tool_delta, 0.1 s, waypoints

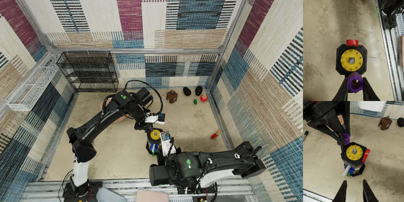R 47 634 254, -24 56 79, 96 2 28, 25. L -14 648 359, 44 89 -9, -17 -2 -99, 21. Camera 893, -1 77 64, 100 1 0

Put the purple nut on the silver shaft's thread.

R500500500500500500501 L510494528501507506489
